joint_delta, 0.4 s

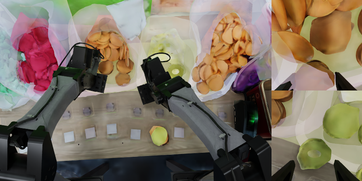R joints 25 101 66 -37 3 8, 344 -75 47, 29 10 -95, 27 -96 -1, 71. L joints -11 110 72 -36 2 4, 398 150 24, 27 -8 -96, -27 -96 0, 69. Camera 149 -6 761, 27 -1 -96, -5 -100 -1

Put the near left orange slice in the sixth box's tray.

R500500501500504500501 L500500500500500500499
